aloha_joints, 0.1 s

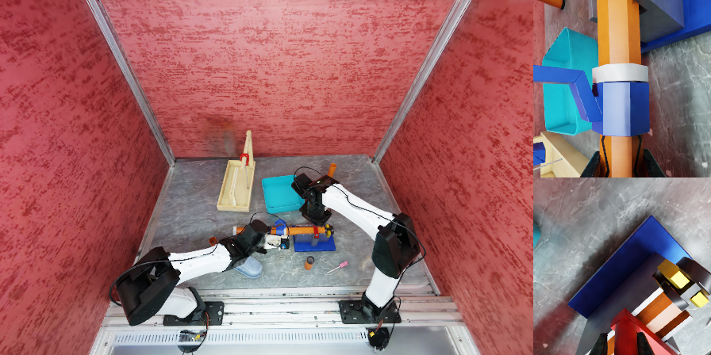R joints 34 104 88 -74 8 77, 293 -138 123, 9 -13 -99, -70 -72 3, 21. L joints -49 80 34 7 -11 58, 266 41 87, 63 -45 -63, -69 3 -72, 28. Camera -116 51 888, 64 0 -77, -1 -100 0
[-0.860, 1.402, 0.593, 0.118, -0.192, 1.017, 0.30, 0.588, 1.809, 1.535, -1.289, 0.147, 1.349, 0.22]

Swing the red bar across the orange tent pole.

[-0.861, 1.403, 0.595, 0.123, -0.192, 1.014, 0.62, 0.578, 1.806, 1.538, -1.295, 0.147, 1.341, 0.38]
